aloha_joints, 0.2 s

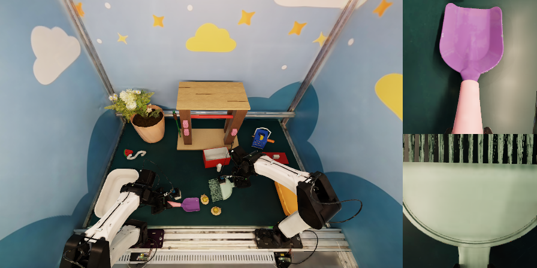R joints 32 92 60 -52 -7 -67, 236 -141 72, 0 13 -99, 99 16 2, 22. L joints -9 58 25 -47 35 66, 135 185 62, 4 -58 -82, -98 -16 7, 22. Camera -105 57 884, 64 -2 -77, 0 -100 2
[-0.159, 1.004, 0.442, -0.820, 0.611, 1.145, 0.25, 0.566, 1.609, 1.039, -0.911, -0.119, -1.170, 0.24]

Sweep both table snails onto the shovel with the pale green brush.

[-0.171, 1.014, 0.438, -0.757, 0.569, 1.074, 0.05, 0.566, 1.612, 1.020, -0.897, -0.120, -1.161, 0.05]
